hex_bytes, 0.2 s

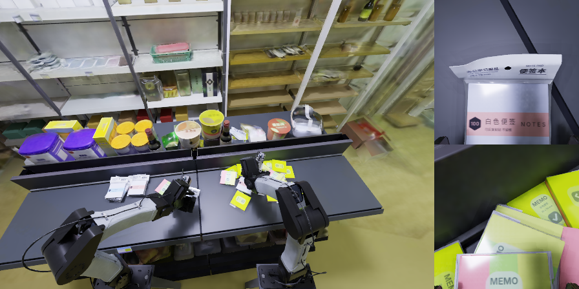R 204 795 494, 35 65 68, 90 -2 -44, 88. L -158 805 346, 18 85 50, 94 0 -33, 88. Camera 854, -1 76 65, 100 1 0

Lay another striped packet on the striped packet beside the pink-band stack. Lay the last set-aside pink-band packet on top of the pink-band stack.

7E37F38328008008000B180480683B8047FE7FA0A8
